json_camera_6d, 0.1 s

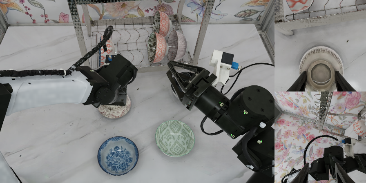R 79 -48 544, -71 -65 28, 7 33 94, 46. L -80 10 777, 1 3 100, 100 4 -1, 51. Camera 708, 0 -58 -81
{"right": {"position": [0.079, -0.048, 0.544], "rotation": [0.701, -0.688, 0.190, 0.068, 0.329, 0.942], "gripper": 0.046}, "left": {"position": [-0.080, 0.010, 0.777], "rotation": [0.040, -0.999, 0.033, 0.999, 0.040, -0.009], "gripper": 0.051}}

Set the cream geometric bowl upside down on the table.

{"right": {"position": [0.079, -0.048, 0.544], "rotation": [0.701, -0.688, 0.189, 0.068, 0.328, 0.942], "gripper": 0.046}, "left": {"position": [-0.080, 0.010, 0.777], "rotation": [0.040, -0.999, 0.033, 0.999, 0.040, -0.009], "gripper": 0.068}}
